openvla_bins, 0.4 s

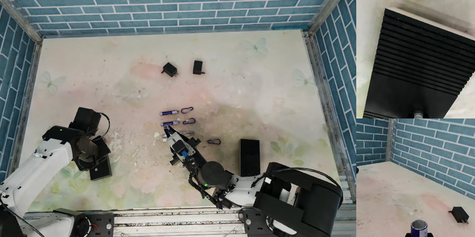R -26 35 695, -62 -75 24, 77 -64 0, 12. L -260 132 796, 1 34 94, 81 -55 19, 7. Camera 828, -2 -34 -94

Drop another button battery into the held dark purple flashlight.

128 128 128 128 128 128 0 141 109 85 124 136 125 0
